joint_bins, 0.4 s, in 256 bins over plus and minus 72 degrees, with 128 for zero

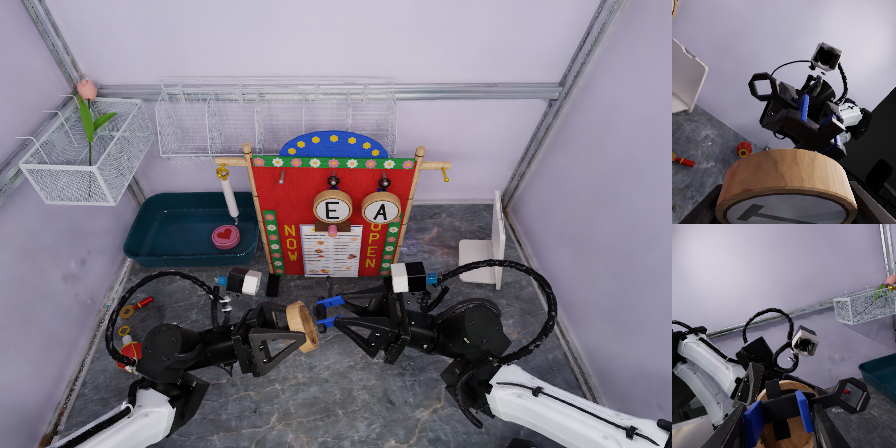R joints 40 67 30 57 -41 29, 196 -7 338, 14 95 27, 96 -6 -28, 40. L joints -25 65 19 65 56 -57, 195 57 292, 12 -97 19, -77 3 63, 78. Camera -57 18 817, 66 -4 -75, -3 -100 2

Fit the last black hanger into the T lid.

128 128 128 127 128 128 70 128 128 128 126 128 129 183
